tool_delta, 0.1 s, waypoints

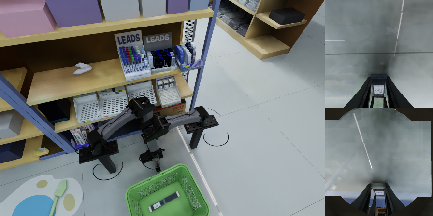R -56 1175 473, -6 94 32, -97 2 -25, 31. L -87 1176 567, 4 100 -7, 95 -1 32, 32. Camera 1191, 0 79 62, 100 0 0

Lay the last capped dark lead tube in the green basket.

R486503500497497495469 L491476515506498500468
